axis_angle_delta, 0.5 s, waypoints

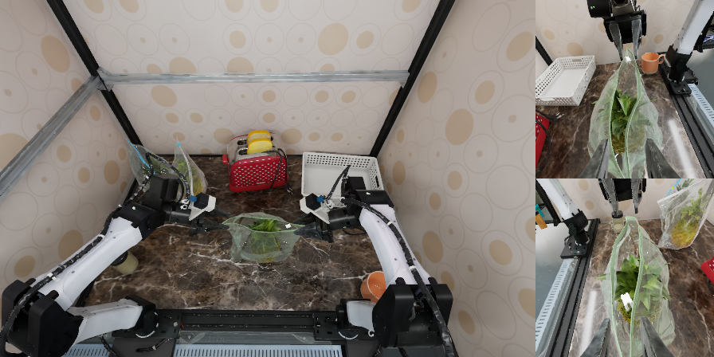R 212 -154 256, 1 90 -44, 100 -4 -6, 28. L 223 59 272, 1 -94 -34, -99 3 -12, 34. Camera -121 -71 878, 64 1 -77, 1 -100 -1

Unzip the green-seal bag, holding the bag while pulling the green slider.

right position: -0.1 0.1 1.2; rotation: 0.64 -0.77 0.07 2.7; gripper: 2.9
left position: -0.7 0.5 -2.0; rotation: 0.32 0.94 0.07 6.9; gripper: 3.6
